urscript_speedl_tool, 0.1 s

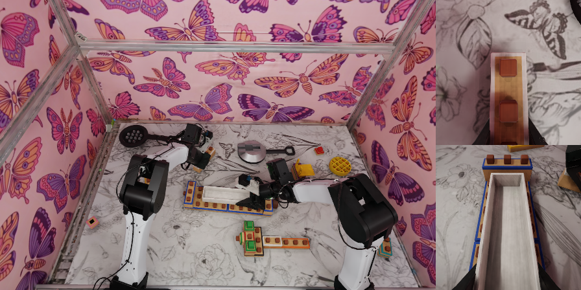R 92 836 445, -82 57 9, 10 -2 99, 52. L -49 860 628, 30 86 42, 85 -4 -53, 31. Camera 879, 1 77 64, 100 -1 0

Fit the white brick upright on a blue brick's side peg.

speedl(in_tool([-0.003, -0.011, -0.006, 0.11, 0.00, -0.07]), a=5) # right
rq_move(156) # right
speedl(in_tool([-0.105, -0.044, -0.105, -0.36, -0.34, -1.12]), a=5) # left
rq_move(212) # left
